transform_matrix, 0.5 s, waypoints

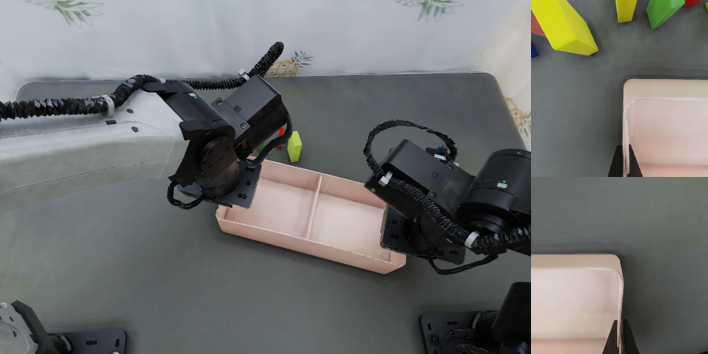R 144 -198 50, 20 -7 -98, -30 -95 1, 2. L 229 67 51, 20 -5 -98, -30 -95 -1, 2. Camera -2 33 571, 43 -5 -90, -5 -100 3
right matrix: 0.932 -0.305 0.198 0.144 -0.296 -0.952 -0.073 -0.198 0.210 0.009 -0.978 0.050; gripper: 0.002
left matrix: 0.932 -0.301 0.201 0.229 -0.296 -0.954 -0.055 0.067 0.208 -0.008 -0.978 0.051; gripper: 0.002

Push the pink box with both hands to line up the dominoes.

right matrix: 0.958 -0.202 0.202 0.170 -0.197 -0.979 -0.046 -0.158 0.207 0.004 -0.978 0.056; gripper: 0.000
left matrix: 0.959 -0.197 0.203 0.226 -0.193 -0.980 -0.042 0.110 0.208 0.001 -0.978 0.056; gripper: 0.000
